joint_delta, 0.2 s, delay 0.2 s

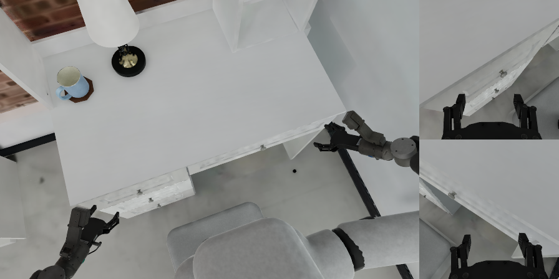R joints 41 105 -94 -99 67 -20 27, 298 -441 21, 62 44 -65, 58 -81 0, 72. L joints -16 106 75 -119 -66 -19 -6, 302 327 20, 62 -45 -64, -59 -81 0, 72. Camera 105 44 1028, 30 -11 -95, -34 -94 0

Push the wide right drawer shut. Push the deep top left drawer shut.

done
